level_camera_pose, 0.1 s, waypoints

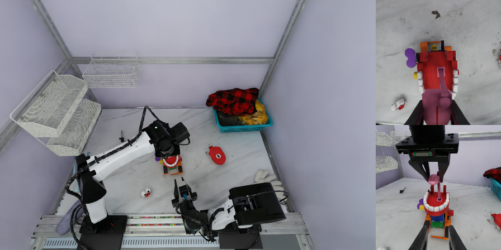R -34 699 243, -30 1 95, 95 -1 30, 26. L -85 676 372, -3 94 34, 99 -2 14, 31. Camera 883, 0 79 62, 100 -1 0
R492675311470501595595499530026 L479669343497594534599498514031

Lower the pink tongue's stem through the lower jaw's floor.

R491677312471501596596502529026 L479669343496594534599499514000
